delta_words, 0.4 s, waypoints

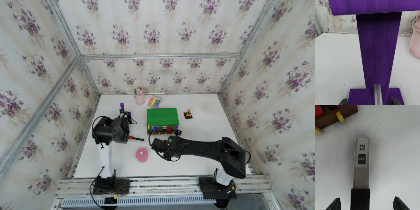R 106 800 311, 21 89 42, 91 -2 -41, 66. L -263 837 599, -25 22 94, 97 2 25, 49. Camera 884, 0 77 64, 100 0 0

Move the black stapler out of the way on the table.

R left 2 down 20 away 10 cw 1 L right 10 up 8 near 28 cw 1 open 1
